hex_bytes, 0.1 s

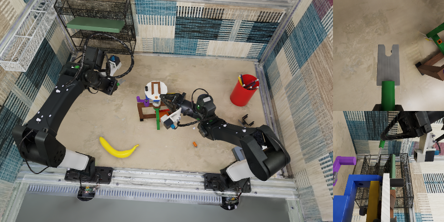R -1 708 465, -90 0 44, 0 -100 0, 7. L -211 712 518, 26 87 41, 88 -3 -48, 11. Camera 946, 2 87 49, 100 -2 0

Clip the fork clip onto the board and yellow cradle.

800800800800800800FFF7B58527C58087F77EEFFF
